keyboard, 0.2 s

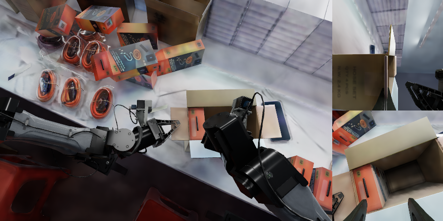R 153 569 164, 5 79 61, 95 15 -27, 61. L 31 626 196, 88 12 45, 14 -99 0, 2. Camera 805, 0 93 36, 100 0 0

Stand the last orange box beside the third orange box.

R> a22 r1 w13 q1 j1 x1 L> x2
